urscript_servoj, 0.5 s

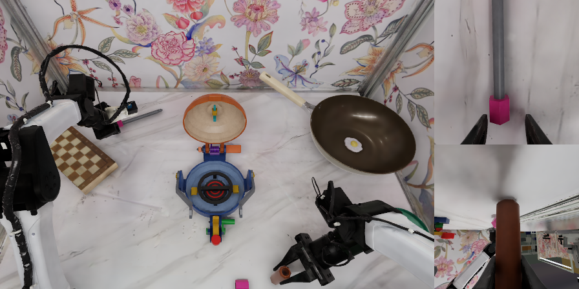R joints 12 75 32 -59 -52 75, 103 -146 72, -30 74 -60, -93 -37 0, 26. L joints 6 135 105 -33 10 70, 558 339 28, 48 -11 -87, -82 -42 -39, 43. Camera 8 8 696, 58 -1 -81, 0 -100 1
servoj([0.2095, 1.3067, 0.5552, -1.0327, -0.9106, 1.3061]) # right
rq_move(186) # right
servoj([0.1102, 2.3499, 1.8337, -0.5767, 0.1684, 1.2277]) # left
rq_move(141) # left

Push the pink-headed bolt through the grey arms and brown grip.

servoj([0.2082, 1.3109, 0.5625, -1.0385, -0.9103, 1.3031]) # right
rq_move(255) # right
servoj([0.1059, 2.3948, 1.8846, -0.5688, 0.1638, 1.2164]) # left
rq_move(158) # left
